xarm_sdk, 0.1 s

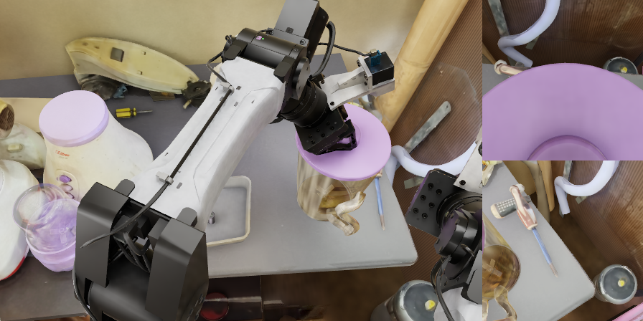R 202 -291 251, 57 -36 -74, -58 -81 -5, 42. L 351 -208 213, 3 -68 -73, -100 -6 1, 47. Camera 6 4 701, 54 -8 -84, -14 -99 1
right.set_servo_cartesian([202.2, -290.9, 250.8, -176.1, -42.2, -38.4])
right.set_gripper_position(374)
left.set_servo_cartesian([350.9, -207.6, 213.1, 179.0, -43.0, -85.7])
left.set_gripper_position(418)

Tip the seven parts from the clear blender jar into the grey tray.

right.set_servo_cartesian([202.1, -290.7, 250.6, -176.1, -42.1, -38.4])
right.set_gripper_position(377)
left.set_servo_cartesian([350.6, -216.8, 227.3, 178.9, -46.5, -87.1])
left.set_gripper_position(21)
